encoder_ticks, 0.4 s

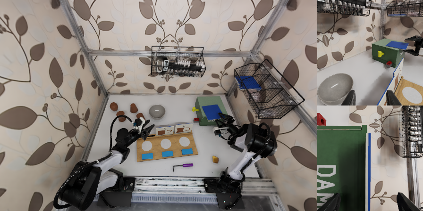R joints -29 112 32 80 -64 -91, 394 -350 136, 82 57 0, 0 0 100, 73. L joints -19 66 15 52 29 0, 289 115 218, 67 -75 1, -75 -67 0, 38. Camera -124 55 898, 63 1 -77, 1 -100 -1
1714,3325,2410,2957,1325,1013,73,1827,2795,2221,2636,2377,2044,38

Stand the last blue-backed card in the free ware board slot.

1712,3325,2408,2954,1324,1011,32,1827,2795,2221,2636,2377,2044,40
